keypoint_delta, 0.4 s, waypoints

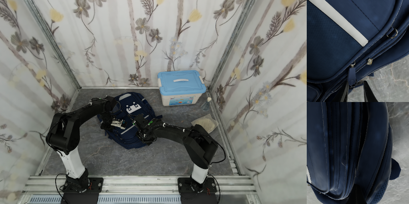R -59 814 372, -25 95 19, 74 31 -60, 0. L -264 819 441, 5 99 -9, -14 -8 -99, 26. Camera 880, 1 77 63, 100 -1 0

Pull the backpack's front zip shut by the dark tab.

R504504496510505493510503493 L460500506578485494584480503
